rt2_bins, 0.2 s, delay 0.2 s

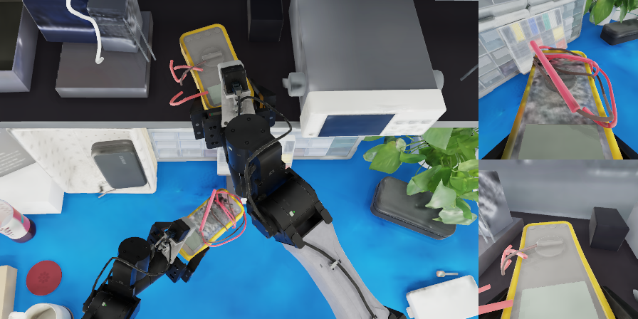R 401 -7 513, 96 20 -18, 21 -98 3, 86. L 242 68 177, 62 -64 -45, -72 -70 1, 82. Camera 4 3 1082, 43 -5 -90, -2 -100 4

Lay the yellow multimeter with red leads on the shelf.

0 105 123 128 128 130 130 129 128 128 128 128 128 128 142
